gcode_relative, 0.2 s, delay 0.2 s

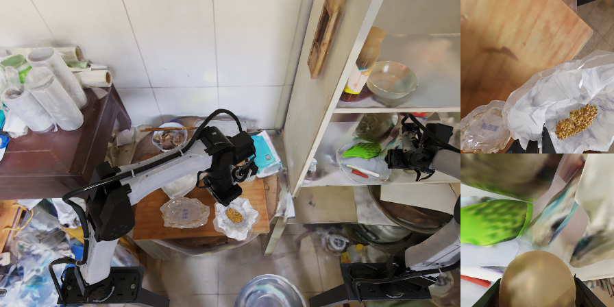R 383 -542 52, 54 -14 -83, -8 -99 11, 64. L 205 51 119, -18 -10 -98, -79 -57 21, 3. Camera -103 29 842, 55 1 -84, -1 -100 -2

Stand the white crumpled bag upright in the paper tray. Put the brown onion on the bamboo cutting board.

T1 G91 G1 X0.2 Y0.1 Z0.7 A0.2 B-0.1 C0.4 S54.1
T2 G91 G1 X0.2 Y0.6 Z-0.2 A0.0 B0.0 C0.0 S0.0
